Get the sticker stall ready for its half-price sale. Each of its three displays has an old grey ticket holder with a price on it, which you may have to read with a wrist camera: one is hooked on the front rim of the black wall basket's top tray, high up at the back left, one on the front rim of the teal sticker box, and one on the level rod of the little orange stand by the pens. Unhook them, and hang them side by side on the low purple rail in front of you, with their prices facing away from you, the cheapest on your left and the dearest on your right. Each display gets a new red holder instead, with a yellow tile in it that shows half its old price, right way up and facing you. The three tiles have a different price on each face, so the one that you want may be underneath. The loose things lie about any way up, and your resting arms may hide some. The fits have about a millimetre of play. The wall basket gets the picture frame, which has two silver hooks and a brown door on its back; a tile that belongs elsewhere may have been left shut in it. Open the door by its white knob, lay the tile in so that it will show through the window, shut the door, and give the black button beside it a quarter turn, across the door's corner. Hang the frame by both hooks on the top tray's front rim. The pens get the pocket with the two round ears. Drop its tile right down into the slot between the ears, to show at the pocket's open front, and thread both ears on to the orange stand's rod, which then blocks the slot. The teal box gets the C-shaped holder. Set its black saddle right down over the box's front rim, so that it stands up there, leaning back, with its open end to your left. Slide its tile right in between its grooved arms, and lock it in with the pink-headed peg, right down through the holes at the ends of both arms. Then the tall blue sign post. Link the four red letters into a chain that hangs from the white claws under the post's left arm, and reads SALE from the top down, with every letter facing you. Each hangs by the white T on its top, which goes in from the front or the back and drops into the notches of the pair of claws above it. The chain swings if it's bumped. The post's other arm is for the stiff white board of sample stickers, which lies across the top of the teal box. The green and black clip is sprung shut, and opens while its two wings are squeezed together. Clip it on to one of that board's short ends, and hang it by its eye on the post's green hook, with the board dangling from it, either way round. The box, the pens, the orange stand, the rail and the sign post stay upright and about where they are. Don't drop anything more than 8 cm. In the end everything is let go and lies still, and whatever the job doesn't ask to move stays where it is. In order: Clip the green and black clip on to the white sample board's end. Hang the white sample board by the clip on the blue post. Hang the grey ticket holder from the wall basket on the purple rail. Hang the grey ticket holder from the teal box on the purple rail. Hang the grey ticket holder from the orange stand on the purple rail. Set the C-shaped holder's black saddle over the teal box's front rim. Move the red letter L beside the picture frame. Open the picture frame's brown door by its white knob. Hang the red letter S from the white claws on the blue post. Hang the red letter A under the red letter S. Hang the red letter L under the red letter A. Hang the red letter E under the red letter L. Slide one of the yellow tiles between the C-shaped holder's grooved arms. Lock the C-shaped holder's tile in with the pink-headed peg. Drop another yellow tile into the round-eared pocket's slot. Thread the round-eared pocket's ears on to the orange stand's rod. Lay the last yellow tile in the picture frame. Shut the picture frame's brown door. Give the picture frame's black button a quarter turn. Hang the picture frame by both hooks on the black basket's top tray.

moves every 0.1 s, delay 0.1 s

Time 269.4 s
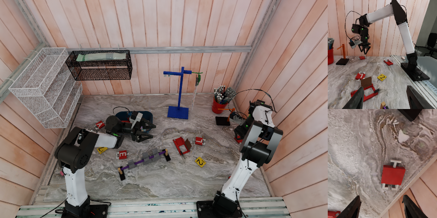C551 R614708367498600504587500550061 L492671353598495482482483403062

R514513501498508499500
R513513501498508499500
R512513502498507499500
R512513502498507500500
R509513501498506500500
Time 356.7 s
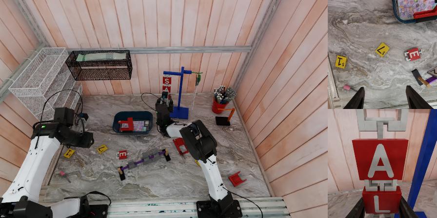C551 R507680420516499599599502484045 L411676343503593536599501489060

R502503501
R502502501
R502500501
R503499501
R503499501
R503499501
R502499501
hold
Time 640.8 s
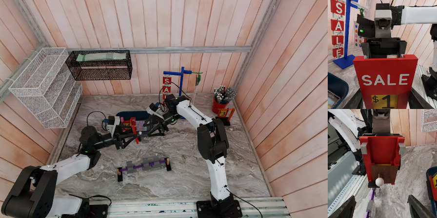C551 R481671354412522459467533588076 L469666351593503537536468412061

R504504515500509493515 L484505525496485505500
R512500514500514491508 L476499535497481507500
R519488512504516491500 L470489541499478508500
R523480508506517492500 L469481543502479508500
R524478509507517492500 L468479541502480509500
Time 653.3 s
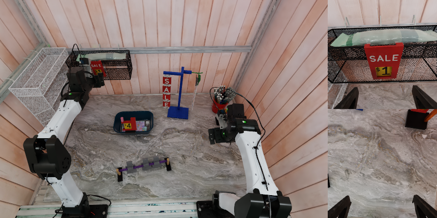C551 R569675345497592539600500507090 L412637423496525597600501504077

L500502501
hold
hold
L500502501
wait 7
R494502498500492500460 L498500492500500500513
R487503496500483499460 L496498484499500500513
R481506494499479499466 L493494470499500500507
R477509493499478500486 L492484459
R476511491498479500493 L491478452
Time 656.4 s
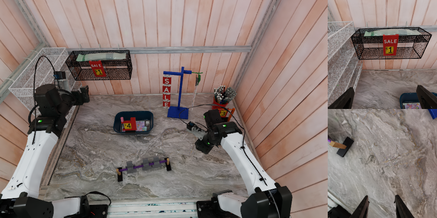C551 R544684339477594524564496577038 L406625384496523597600500505090

R469519490498473500500 L499507500
R469519490498473500500 L500505500
R470519490497473500500 L500502500
R470519490497473500500
R470518490497474500500
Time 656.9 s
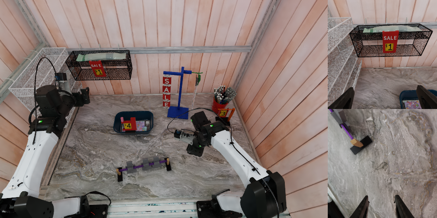C551 R534689337474595515538497592038 L406627384496525597600500504090

R469516490498475500500
R468515491498476501500
R468513493499476501500
R469511495499478501500
R472509496499480502500
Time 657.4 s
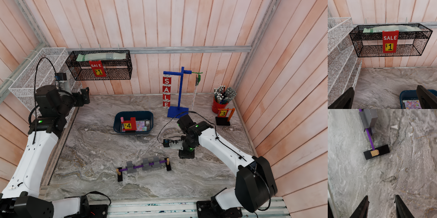C551 R523696334474596503509499600038 L406627384496525597600500504090

R476508495499483502500
R485505495499489502500
R486504495498490502500
R487504496498492502500
R486505495498492502500
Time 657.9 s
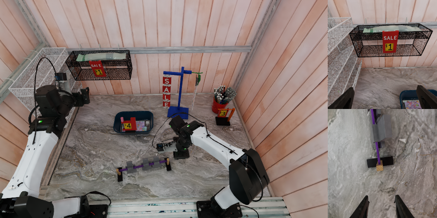C551 R517698335474597500493498600038 L406627384496525597600500504090

R487506494497492501500
R487505494497492501500
R487505495497492501500
R489505493497493501500
R492503493498495502500
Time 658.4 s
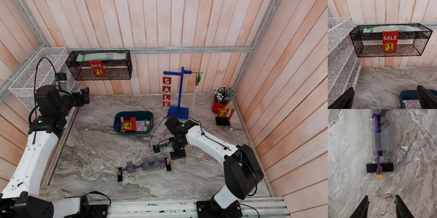C551 R513699335475597497485499599038 L406627384496525597600500504090

R494502494498496502500
R496502495498497502500
R496502494497498502500
R497502494497498502500
R497502494497498501500
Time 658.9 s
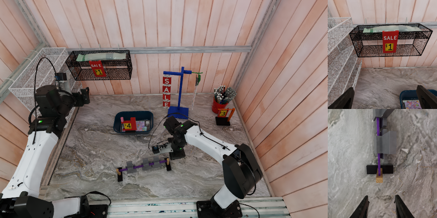C551 R512700335474597497483499598038 L406627384496525597600500504090

R498502495498498501500
R498502495
R499502496
R500502497
R502502498
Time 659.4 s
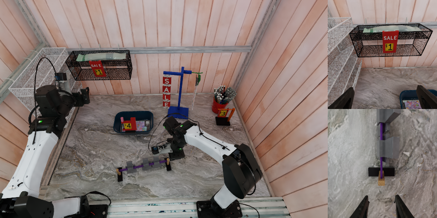C551 R511699334473596495481500598038 L406627384496525597600500504090

R502502499
R502502499
R502502499
R502502499
R501502499
R501501500
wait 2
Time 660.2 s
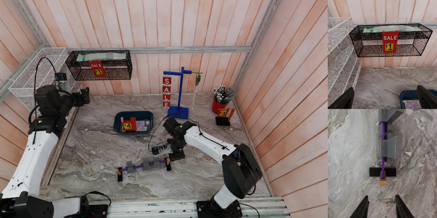C551 R511700333473596494481500598038 L406627384496525597600500504090

hold
R499503501
R499506501
R496513501
R495517501
R493517501
R494510502
R494507503
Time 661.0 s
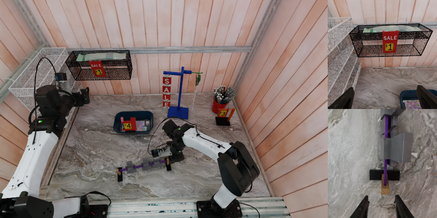C551 R510706332474596493480502598038 L406627384496525597600500504090

R494506503
R495508502
R495509502
R495509502
R495509502
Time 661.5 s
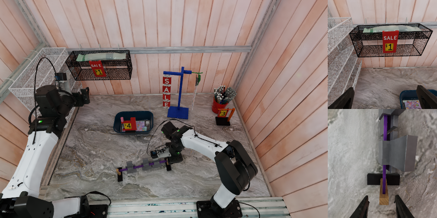C551 R509709332474596493480501598038 L406627384496525597600500504090

R496506501
R497503502
R498501502
R498500502
hold
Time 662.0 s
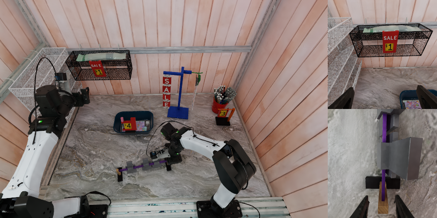C551 R509711333473596494480501598038 L406627384496525597600500504090

hold
R499500501500501500468
R500500501500501500468
R500500501501501500486
R500500500500500500495
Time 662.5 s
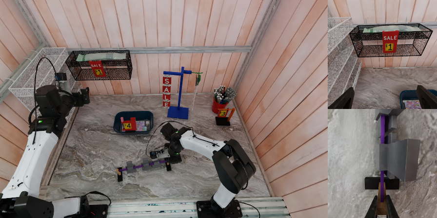C551 R508711333473596494480501598011 L406627384496525597600500504090

R500500500500500500495
R500500500500500500495
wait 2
R501499502500499499490
R502499504500498499490
R501499506500497499490
R501498509501496500490
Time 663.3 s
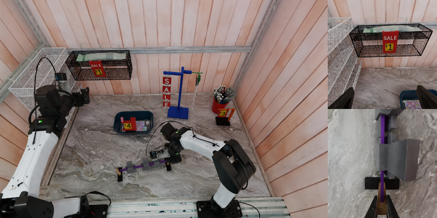C551 R508711333473596494480500598012 L406627384496525597600500504090

R500498511501495500490
R500498512500494500490
R500498513500493500490
R501498513500493500490
R501498512500494500490
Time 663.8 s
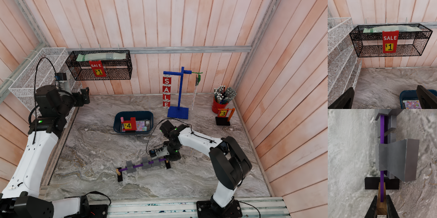C551 R507711336473596493476500597012 L406627384496525597600500504090

R501498512501494500490
R501498513501494500490
R501498513501493500490
R501498514501493500490
R502498514501493499490
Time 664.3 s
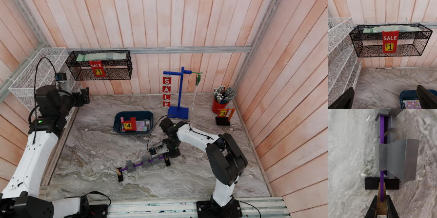C551 R506711340473596491470500595012 L406627384496525597600500504090

R502498514501494499490
R502498514501494499490
R503498511501496499490
R503498511501496499490
R503499511501496499490
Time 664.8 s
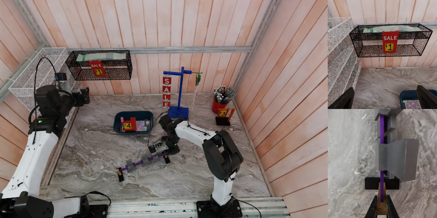C551 R506711343474596490465500594012 L406627384496525597600500504090

R503499512501497499490
R504500512
R504500510
R504500509
R504500508
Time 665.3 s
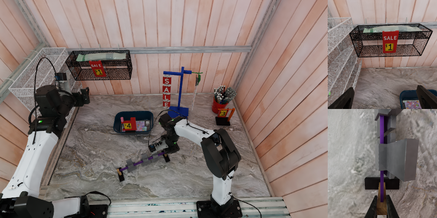C551 R505711345474596489463500593012 L406627384496525597600500504090

R504500507
R504500507
R504500507
R504500506
R504500505
R503500503
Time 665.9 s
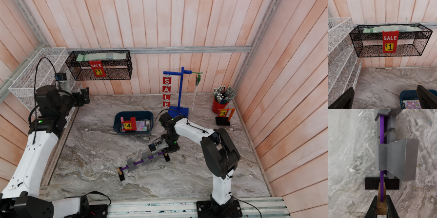C551 R506711346474596489462500593012 L406627384496525597600500504090

R502500503
R502500502
R501500502
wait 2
R501500501500500500526
R501500501500500500526
R500500500500499500520
R496497497
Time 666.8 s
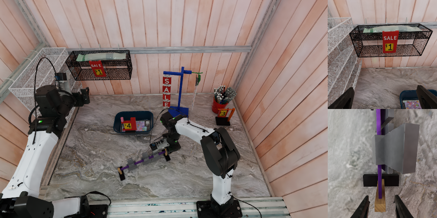C551 R508712348476597490464500593036 L406627384496525597600500504090

R494497496499498503500
R495497497
R496495496
R497493497
R500487498
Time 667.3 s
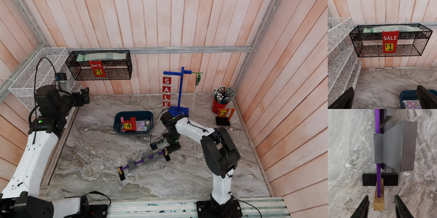C551 R507711348476597491463500593036 L406627384496525597600500504090

R502482498
R504478497
R505475496
R509465497
R512455498
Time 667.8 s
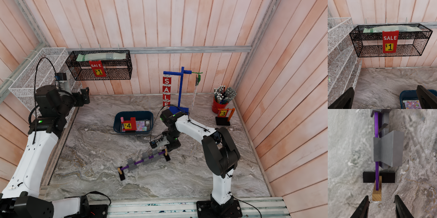C551 R507707349476596490462500592036 L406627384496525597600500504090

R513447498
R514445496
R512461491
R510478487497500499500
R508491485496500499500
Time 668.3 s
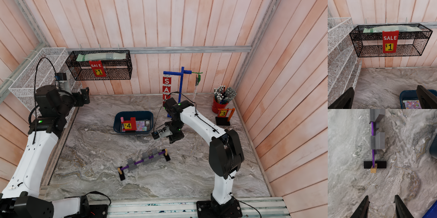C551 R510691352474596492462497593036 L406627384496525597600500504090

R505494489
R504494492
R503494493
R502494494
R501495495
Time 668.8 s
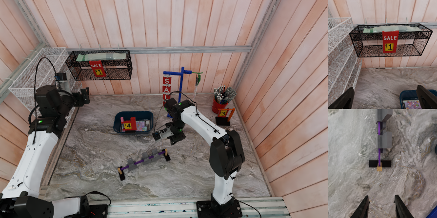C551 R511690350475596490462500593036 L406627384496525597600500504090

R501499497
R501502498
R501503499
R500502500
hold
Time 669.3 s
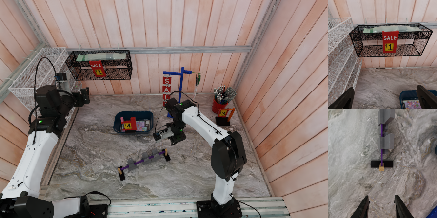C551 R512689349474596490462500593036 L406627384496525597600500504090

hold
R501500504501507500540
R502499508501515501540
R510496508502522502535
R517492508503527503515
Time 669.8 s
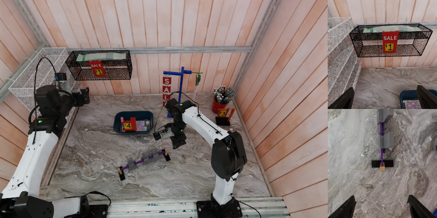C551 R513690349474596490468501595079 L406627384496525597600500504090

R522489507504529503508
R523488508504530503500
R522490508504530503500
R523492508503530502500
R524493507503531502500
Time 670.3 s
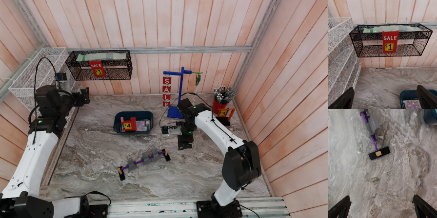C551 R523687348470595501502500600090 L406627384496525597600500504090

R526492508503531501500
R527492508503531501500
R527492508504530501500
R527493508504530500500
R528492508504530500500
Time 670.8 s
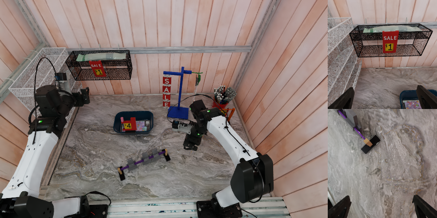C551 R535684347471595513541500591090 L406627384496525597600500504090

R528492509504530500500
R529492508504530500500
R529493507504530500500
R530492507504530500500
R530492508504530500500
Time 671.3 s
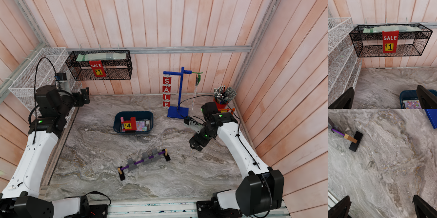C551 R544681346475594522568500573090 L406627384496525597600500504090

R530492508504530500500
R530492507504529500500
R530492506504527500500
R529492505504526500500
R528493504503525499500
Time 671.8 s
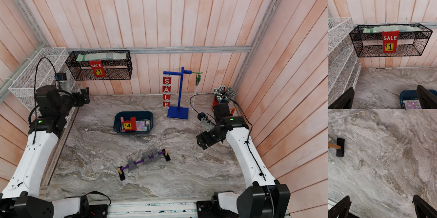C551 R555678345483593531589501546090 L406627384496525597600500504090

R520495504502518499500
R519495504502517499500
R518495504502516499500
R519494504503516498500
R516494505503513498500
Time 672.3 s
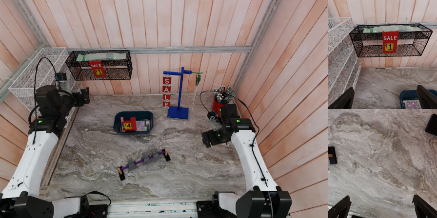C551 R562677345488593534597502526090 L406627384496525597600500504090

R514495505503511498500
R514495506503510498500
R514494506503510498500
R514494505503510498500
R514493505503509497500
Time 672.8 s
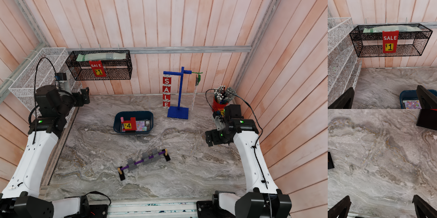C551 R565677344492593535599503515090 L406627384496525597600500504090

R512493506504507497500
R509493507504505497500
R507493507504504497500
R506494508504503497500
R506494508504503497500
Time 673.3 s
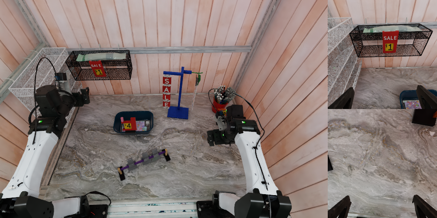C551 R567676344493593535599503510090 L406627384496525597600500504090

R506494508504503497500
R505494508504503497500
R504494507504502498500
R502494506503501499500
R501495505
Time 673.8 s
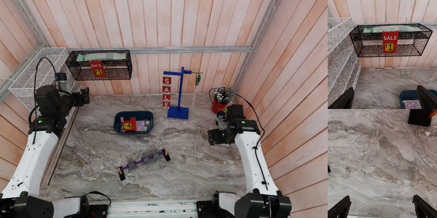C551 R568676344496593537600501508090 L406627384496525597600500504090

R500497503
hold
hold
hold
hold
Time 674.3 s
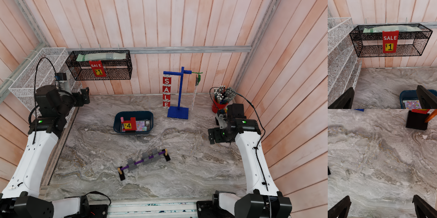C551 R568675345497592539600501507090 L406627384496525597600500504090

hold
hold
hold
hold
hold
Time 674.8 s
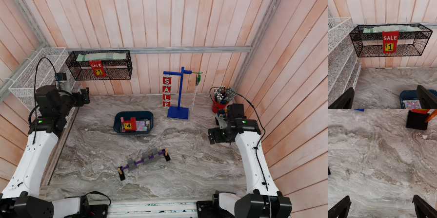C551 R568675345497592539600501507090 L406627384496525597600500504090

hold
hold
hold
hold
hold
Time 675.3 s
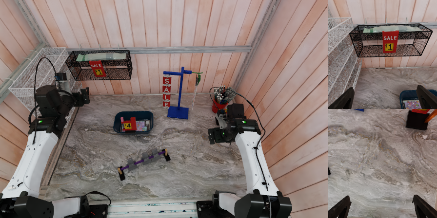C551 R568675345497592539600501507090 L406627384496525597600500504090

done
